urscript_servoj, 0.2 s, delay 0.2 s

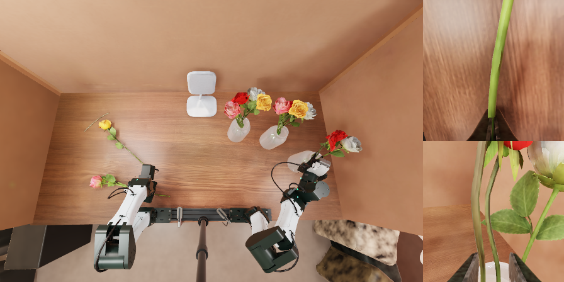R joints -51 69 28 34 -20 -17, 276 -515 234, 84 -53 -12, -49 -84 22, 25. L joints -1 75 22 -48 -10 -79, 104 277 16, -17 19 -97, 96 -18 -20, 4. Camera 149 -7 998, 24 -4 -97, 1 -100 4
servoj([-0.8907, 1.2005, 0.4819, 0.5908, -0.3411, -0.3014]) # right
rq_move(185) # right
servoj([-0.0118, 1.3012, 0.3854, -0.8401, -0.1686, -1.3822]) # left
rq_move(245) # left

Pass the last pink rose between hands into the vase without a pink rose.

servoj([-0.9827, 0.8076, 0.3673, 0.3283, -0.4617, -0.3314]) # right
rq_move(176) # right
servoj([-0.0060, 1.2767, 0.4210, -0.9054, -0.1729, -1.3755]) # left
rq_move(255) # left
